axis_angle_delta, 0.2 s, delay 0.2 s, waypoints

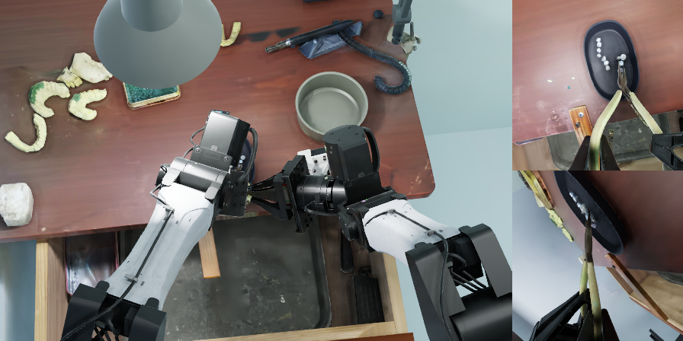R 401 4 74, 29 85 -44, -64 -17 -75, 8. L 410 61 76, 35 -4 -94, -22 -97 -4, 10. Camera 3 42 1119, 38 -4 -92, -11 -99 0

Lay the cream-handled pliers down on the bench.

right position: 0.8 0.1 1.8; rotation: 0.03 -0.17 -0.98 2.1; gripper: 0.0
left position: 0.8 -0.3 1.6; rotation: 0.20 -0.98 -0.04 3.8; gripper: 0.0
